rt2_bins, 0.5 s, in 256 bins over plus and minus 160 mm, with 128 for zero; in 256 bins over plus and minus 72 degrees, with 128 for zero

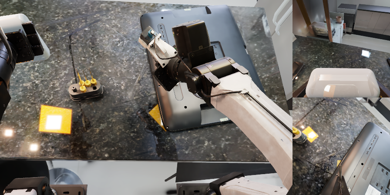R 338 -70 157, 54 36 -76, 70 -69 16, 2. L 349 271 279, 90 19 -40, 21 -98 2, 89. Camera 3 -6 716, 39 -5 -92, -1 -100 5

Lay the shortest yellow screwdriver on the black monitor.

0 139 54 122 94 160 139 255 128 128 128 128 128 128 124
